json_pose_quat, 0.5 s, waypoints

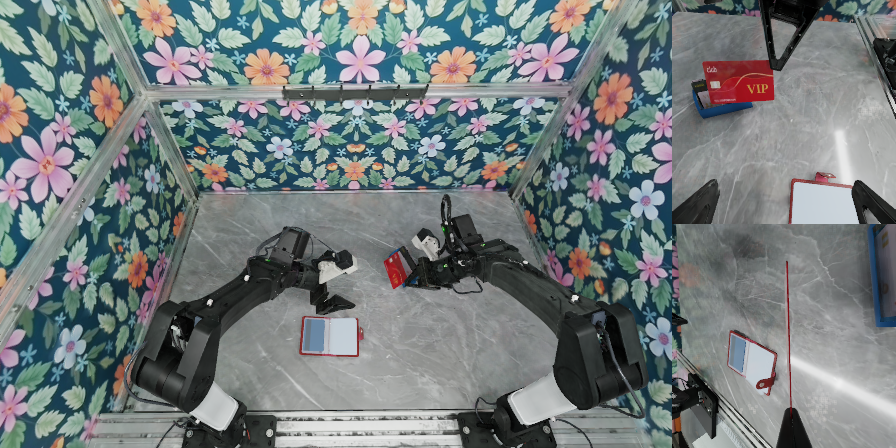R 304 -118 142, 15 63 -76, 19 -77 -60, 0. L 284 40 156, 4 -85 -53, -100 -6 2, 95. Camera -114 65 907, 62 0 -78, -1 -100 -1
{"right": {"position": [0.304, -0.118, 0.142], "rotation": [0.330, -0.937, -0.064, -0.100], "gripper": 0.000}, "left": {"position": [0.284, 0.040, 0.156], "rotation": [0.338, 0.640, -0.596, 0.348], "gripper": 0.095}}

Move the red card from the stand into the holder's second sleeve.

{"right": {"position": [0.253, -0.067, 0.134], "rotation": [0.422, -0.903, -0.001, -0.087]}, "left": {"position": [0.271, 0.042, 0.139], "rotation": [0.314, 0.656, -0.601, 0.331]}}
